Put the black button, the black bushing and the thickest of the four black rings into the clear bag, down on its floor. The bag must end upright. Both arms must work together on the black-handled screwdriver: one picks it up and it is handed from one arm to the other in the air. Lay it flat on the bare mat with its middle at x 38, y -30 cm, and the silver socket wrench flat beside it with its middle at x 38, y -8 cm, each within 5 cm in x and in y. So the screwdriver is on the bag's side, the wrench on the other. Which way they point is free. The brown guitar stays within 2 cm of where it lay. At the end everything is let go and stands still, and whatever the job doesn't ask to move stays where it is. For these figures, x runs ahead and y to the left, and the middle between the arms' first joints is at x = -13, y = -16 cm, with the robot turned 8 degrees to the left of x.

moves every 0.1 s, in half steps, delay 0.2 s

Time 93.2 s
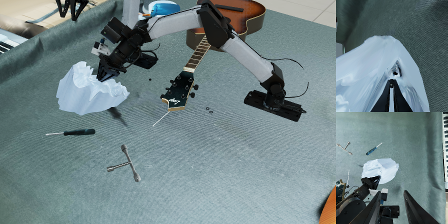C541 R420608487478589460415502553048 L437667476432572483550562560009

L483554489
L490550489497500495500
L493544490497500495500
L494544492497500495500
L494544492497500495500
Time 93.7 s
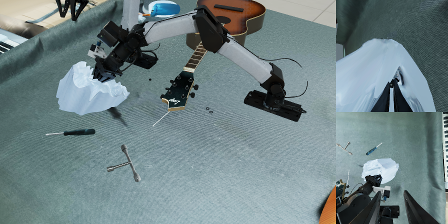C541 R420608487478589460415502553048 L434669476431571483549563560009

L494544492497500495500
L496542493499500494500
L501530493
L500510496
L499494498
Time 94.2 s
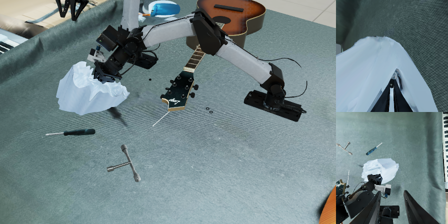C541 R420608487478589460415502553048 L433674475433572483551562560009

L499492503
L501494502
L501496502
L501496502
hold
hold
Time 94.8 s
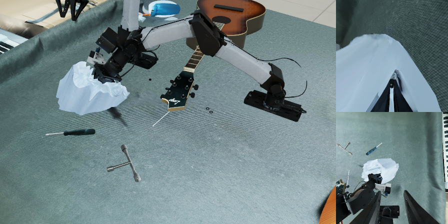C541 R420608487478589460415502553048 L433675475433572483551562560009

hold
hold
hold
hold
L500498500500500500509
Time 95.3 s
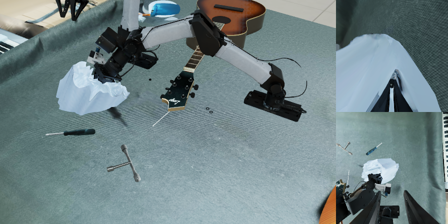C541 R420608487478589460415502553048 L433675475433572483551562560009

L501498502500500500509
L501498502500500500506
hold
hold
hold
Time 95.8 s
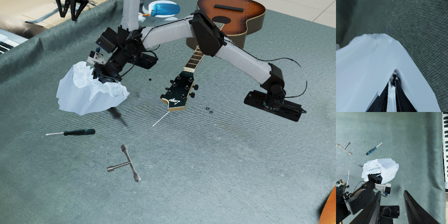C541 R420608487478589460415502553048 L433675475433573483551561560016

L501478502499500503500
L504460503501500506500
L525430505
L546402510500500504500
L561370513
L567352519501498506500
L568374521
L565406516
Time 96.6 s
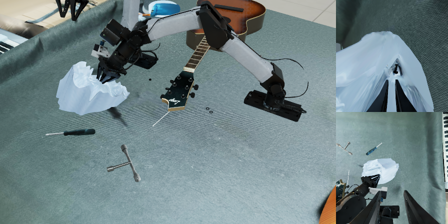C541 R420608487478589460415502553048 L439664475434573483552561560016

L555452505497496495500
L544480497496496493500
L531496495496496493500
L523496497497496495500
L517490498
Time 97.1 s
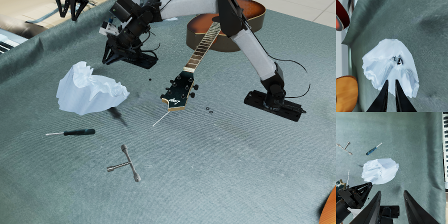C541 R420608487478589460415502553048 L447648478432572485552562560016

L512486498
L509484500
L509484500
L509484500
L506486499
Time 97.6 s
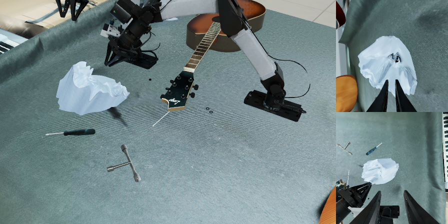C541 R420608487478589460415502553048 L449649478434573484553561559016

L504492498
hold
L501508497
L500508500
L500504500
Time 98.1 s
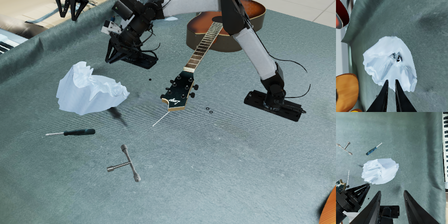C541 R420608487478589460415502553048 L450647478433572483551562560016

hold
hold
hold
hold
hold
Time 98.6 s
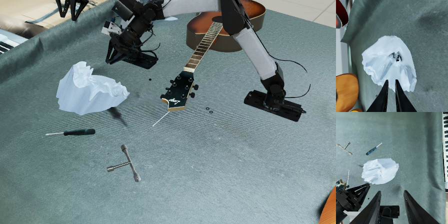C541 R420608487478589460415502553048 L450647478433573483551562560016

hold
hold
hold
hold
hold
